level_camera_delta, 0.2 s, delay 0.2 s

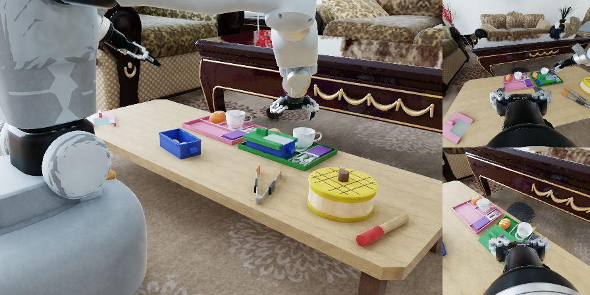R 236 429 1312, 12 77 62, 99 -7 -10, 99. L -215 260 1366, 66 58 48, 59 0 -81, 100. Camera 733, 0 37 93, 100 -1 0

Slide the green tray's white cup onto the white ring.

R526512497513531506500 L500500500500500500501
